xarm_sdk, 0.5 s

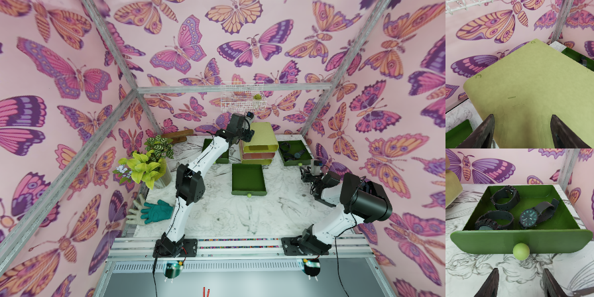R 391 -438 56, 94 4 -34, 4 -100 -1, 46. L 524 -78 256, 64 -58 -49, -67 -74 1, 61. Camera -47 69 797, 64 0 -77, -1 -100 -2
right.set_servo_cartesian([390.7, -437.9, 55.8, -177.9, -70.1, 0.5])
right.set_gripper_position(425)
left.set_servo_cartesian([524.3, -78.0, 255.7, 179.1, -60.4, -41.2])
left.set_gripper_position(558)

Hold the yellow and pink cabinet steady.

right.set_servo_cartesian([393.5, -443.0, 54.8, -177.5, -70.0, 1.0])
left.set_servo_cartesian([526.6, -90.5, 253.6, 179.6, -61.2, -44.2])
left.set_gripper_position(548)
